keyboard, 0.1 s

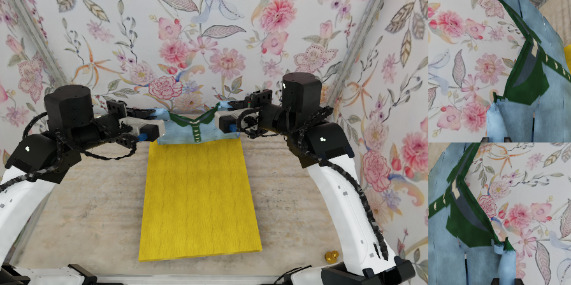R 47 423 468, -70 30 65, -1 -91 41, 10. L -151 434 450, 66 29 69, 6 90 -43, 10. Camera 877, 0 77 64, 100 0 0

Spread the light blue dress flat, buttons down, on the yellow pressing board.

R> d1 f6 s7 k2 x4 L> f6 s7 k2 x2
